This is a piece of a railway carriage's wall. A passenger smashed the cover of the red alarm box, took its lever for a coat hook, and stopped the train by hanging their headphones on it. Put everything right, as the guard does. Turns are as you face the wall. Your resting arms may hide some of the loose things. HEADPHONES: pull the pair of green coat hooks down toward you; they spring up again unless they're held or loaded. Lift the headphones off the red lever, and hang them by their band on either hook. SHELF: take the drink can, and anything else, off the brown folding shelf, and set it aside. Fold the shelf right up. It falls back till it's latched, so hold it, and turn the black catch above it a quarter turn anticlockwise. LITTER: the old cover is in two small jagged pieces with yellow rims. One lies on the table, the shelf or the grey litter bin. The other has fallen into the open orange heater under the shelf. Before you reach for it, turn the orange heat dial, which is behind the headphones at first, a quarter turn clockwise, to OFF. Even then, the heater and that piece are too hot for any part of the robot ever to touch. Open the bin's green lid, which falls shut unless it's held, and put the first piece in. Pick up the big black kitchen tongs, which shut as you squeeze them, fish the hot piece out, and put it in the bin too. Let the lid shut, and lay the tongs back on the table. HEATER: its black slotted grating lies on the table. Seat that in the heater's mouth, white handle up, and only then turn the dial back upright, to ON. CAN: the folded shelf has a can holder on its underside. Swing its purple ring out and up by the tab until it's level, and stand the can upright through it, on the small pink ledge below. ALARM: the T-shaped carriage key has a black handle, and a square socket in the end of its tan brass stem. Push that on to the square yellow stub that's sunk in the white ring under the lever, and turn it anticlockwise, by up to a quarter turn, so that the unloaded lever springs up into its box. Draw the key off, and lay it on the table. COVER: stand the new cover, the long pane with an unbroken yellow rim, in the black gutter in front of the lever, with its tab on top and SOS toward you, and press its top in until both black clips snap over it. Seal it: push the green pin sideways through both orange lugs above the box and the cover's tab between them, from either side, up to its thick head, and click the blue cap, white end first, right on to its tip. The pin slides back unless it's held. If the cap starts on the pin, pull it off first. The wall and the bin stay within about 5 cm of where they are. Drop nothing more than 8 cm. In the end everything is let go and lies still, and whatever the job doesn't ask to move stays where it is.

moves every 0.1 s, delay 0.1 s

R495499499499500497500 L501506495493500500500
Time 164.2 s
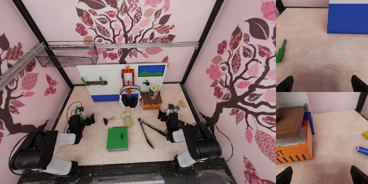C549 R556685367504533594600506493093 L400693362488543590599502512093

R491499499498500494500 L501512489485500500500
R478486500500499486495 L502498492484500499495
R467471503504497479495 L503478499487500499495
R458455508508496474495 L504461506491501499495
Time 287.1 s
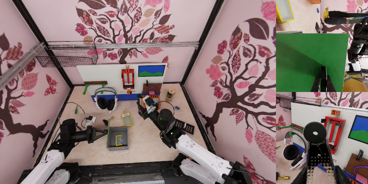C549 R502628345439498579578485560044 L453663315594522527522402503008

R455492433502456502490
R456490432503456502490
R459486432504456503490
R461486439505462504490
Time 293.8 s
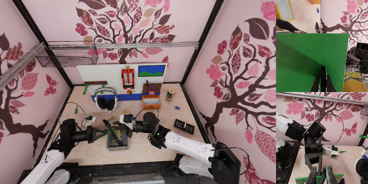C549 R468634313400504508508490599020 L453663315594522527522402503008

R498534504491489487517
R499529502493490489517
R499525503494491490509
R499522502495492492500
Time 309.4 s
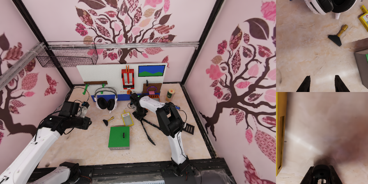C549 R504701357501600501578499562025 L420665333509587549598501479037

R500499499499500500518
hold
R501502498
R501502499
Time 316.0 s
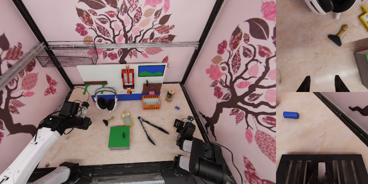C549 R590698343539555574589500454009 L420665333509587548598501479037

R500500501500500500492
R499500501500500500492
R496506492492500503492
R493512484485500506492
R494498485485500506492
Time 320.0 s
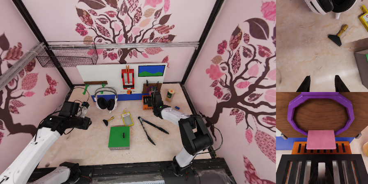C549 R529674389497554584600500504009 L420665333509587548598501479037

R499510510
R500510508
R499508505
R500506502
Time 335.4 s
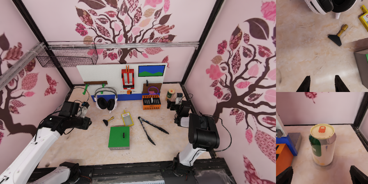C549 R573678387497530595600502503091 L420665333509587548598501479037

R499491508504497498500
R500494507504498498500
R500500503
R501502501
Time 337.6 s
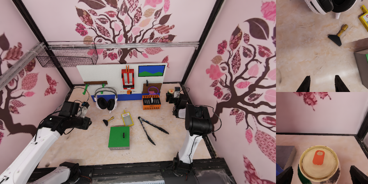C549 R574678405495524597600499506091 L420665333509587548598501479037

R497509508497501501500
R497509508497501501500
R496510508497501502500
R496511505496501502500
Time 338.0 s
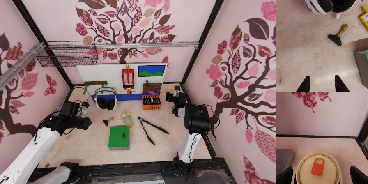C549 R574677408495522597600498506091 L420665333509587548598501479037

R496511502496501502500
R497510500496501502500
R497510500496501502500
R497510500496501502500
R497510500496501502500
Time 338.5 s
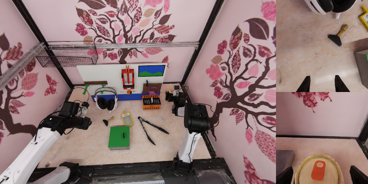C549 R574678409494522597600498506091 L420665333509587548598501479037

R498509499496501502500
R499507499497501501500
R500503499
hold
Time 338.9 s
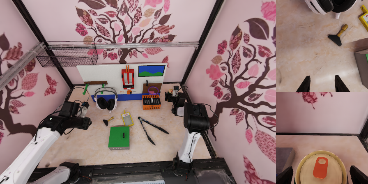C549 R573680409495526597600499505091 L420665333509587548598501479037

hold
hold
hold
R500499500501499500460
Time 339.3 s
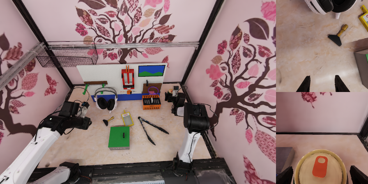C549 R573680409495526596600500505091 L420665333509587548598501479037

R500499500501499500460
R500499500501499500479
R500499500501500500486
R501499500500500500486
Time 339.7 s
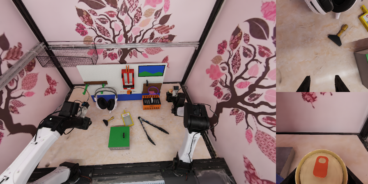C549 R573680409495526596600500505066 L420665333509587548598501479037

R501499500501500500486
R500500497496500501490
R500501494491500502490
R499484491489500502490
R498466488487500503490
R498444487490500502490
R499422490496500501490
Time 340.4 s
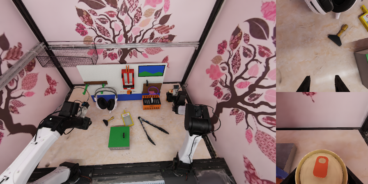C549 R573680407494538592600503505066 L420665333509587548598501479037

R501399494504500499490
R503385496509499499490
R508380491513499498490
R513382486514498498490
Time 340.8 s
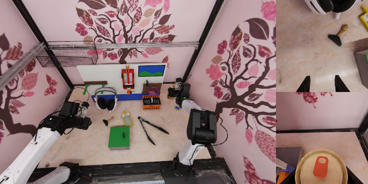C549 R573661406494544590600504505066 L420665333509587548598501479037

R516401482514498497490
R514415482515497497490
R508434479511496497490
R503443476508495497490
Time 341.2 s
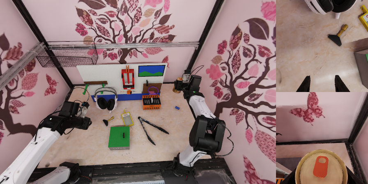C549 R580641402495539592600505503066 L420665333509587548598501479037

R487430470509493497490
R472414464512492496490
R462405468516491495490
R458405474519491494490
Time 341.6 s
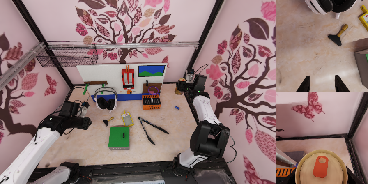C549 R579636395493544590600507504066 L420665333509587548598501479037

R461421481517492494490
R468440485513494495490
R466448484510496496490
R460445483510497496490
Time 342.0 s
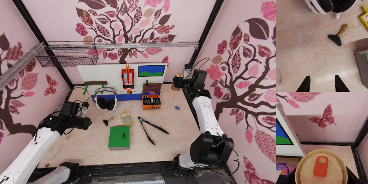C549 R568623391487539591599505512066 L420665333509587548598501479037

R444434484514496496490
R435425487518496497490
R433429497521498499490
R437439506522500501490
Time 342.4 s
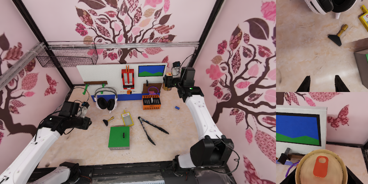C549 R547618389480540590598502521066 L420665333509587548598501479037

R454456512519503503490
R469466518518504504490
R488477515515505503490
R500481509513505502490
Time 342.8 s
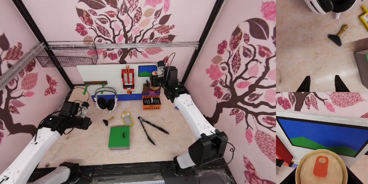C549 R528619391476538590597500526066 L420665333509587548598501479037

R505475503513504503490
R505470502513503503490
R504463502514503503490
R502461501515502503490
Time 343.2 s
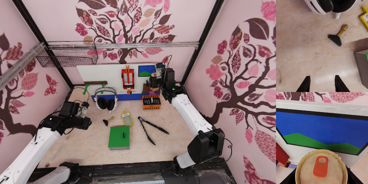C549 R528623392479539590597500523066 L420665333509587548598501479037

R503462501515502503490
R502462501514502503490
R502464500513501503490
R502468499512501503490
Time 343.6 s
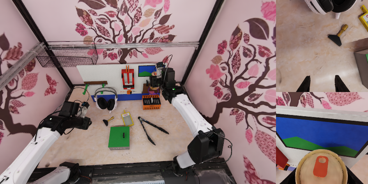C549 R529621393480536591598499521066 L420665333509587548598501479037

R501472498510500503490
R501477497508500502490
R500486498505500501490
R500497500
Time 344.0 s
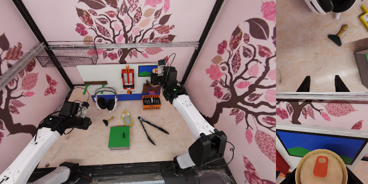C549 R529613393480527594598500521066 L420665333509587548598501479037

R500504502
R500507502
R499507502
R499507502
R499507502
R500507502
R500507501
R500507502
R499507501
R499506501
R500506501
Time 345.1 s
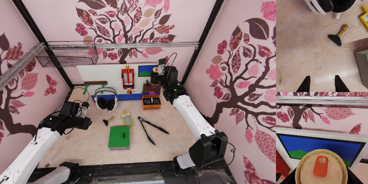C549 R529612393480525595598500521066 L420665333509587548598501479037

R500504501
R500503500
hold
hold
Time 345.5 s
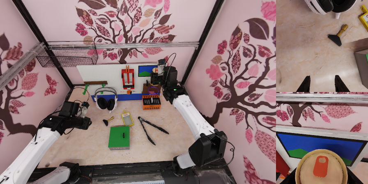C549 R529613393480526594598500521066 L420665333509587548598501479037

hold
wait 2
R500500501502500501490
R499501501504500501490
R499507501504500501490
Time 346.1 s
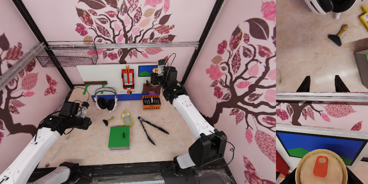C549 R529615393480527594598500521066 L420665333509587548598501479037

R499506501506500501490
R499504500507500502490
R499501500508499502490
R499497499508499502490
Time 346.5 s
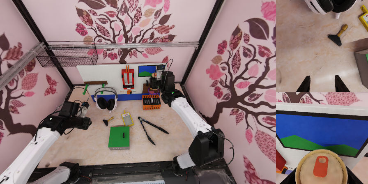C549 R529625393480531593598500521066 L420665333509587548598501479037

R498492498508499502490
R498489498508499502490
R499489498508499502490
R499489498508499502490
